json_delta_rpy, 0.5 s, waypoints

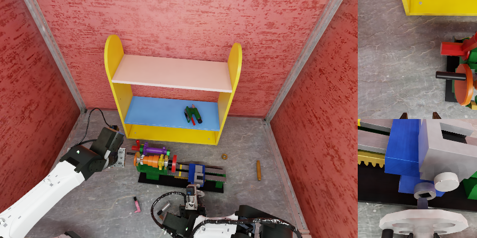R 219 -119 57, 86 -19 -48, -8 -96 26, 18. L 312 209 222, 58 6 -81, 3 -100 -4, 22. Camera -60 -33 882, 66 0 -75, 4 -100 3

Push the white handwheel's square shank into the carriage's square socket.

{"right": {"position": {"x": 10.3, "y": -4.3, "z": -2.0}, "rotation": {"roll": -0.1, "pitch": 0.3, "yaw": 0.3}, "grip": 0.00}, "left": {"position": {"x": -0.2, "y": -0.1, "z": 0.1}, "rotation": {"roll": 0.0, "pitch": 0.0, "yaw": -0.1}}}
